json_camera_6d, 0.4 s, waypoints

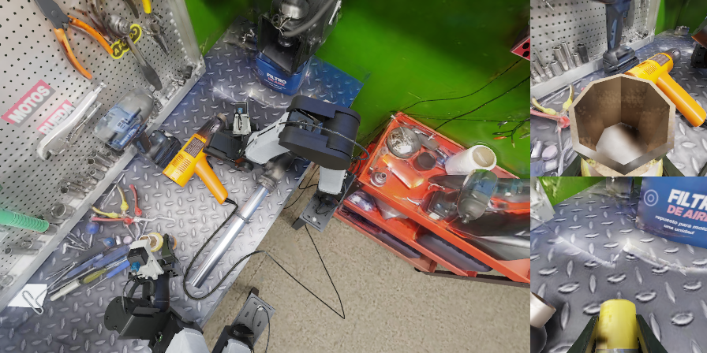R -66 -169 847, 0 -70 71, 100 1 1, 33. L -266 159 660, -21 -80 57, 98 -20 7, 46. Camera 804, 0 -28 -96
{"right": {"position": [-0.066, -0.169, 0.847], "rotation": [0.011, -0.712, -0.702, 1.000, 0.010, 0.006], "gripper": 0.033}, "left": {"position": [-0.266, 0.159, 0.660], "rotation": [-0.060, -0.569, -0.820, 0.976, -0.204, 0.070], "gripper": 0.046}}

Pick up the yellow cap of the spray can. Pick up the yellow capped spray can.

{"right": {"position": [-0.063, -0.171, 0.845], "rotation": [0.000, -0.697, -0.717, 1.000, 0.014, -0.013], "gripper": 0.010}, "left": {"position": [-0.253, 0.157, 0.679], "rotation": [-0.056, -0.552, -0.832, 0.987, -0.156, 0.037], "gripper": 0.020}}
